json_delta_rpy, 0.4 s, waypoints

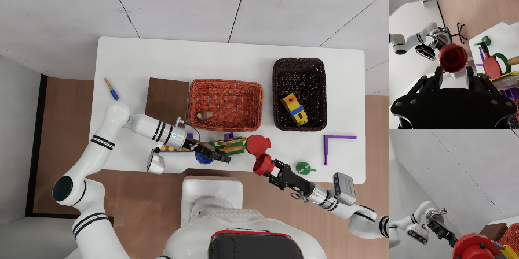R 219 -120 255, 44 90 1, 69 -33 -64, 48. L 251 30 285, -30 -91 -28, 30 19 -93, 33. Camera 275 115 955, 8 1 -100, 5 -100 -1

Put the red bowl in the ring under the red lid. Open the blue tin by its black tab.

{"right": {"position": {"x": -5.0, "y": 21.2, "z": 7.8}, "rotation": {"roll": 9.7, "pitch": -1.0, "yaw": -2.2}, "grip": 0.06}, "left": {"position": {"x": -5.6, "y": -21.6, "z": 17.5}, "rotation": {"roll": -8.2, "pitch": -0.8, "yaw": -1.3}, "grip": 0.57}}
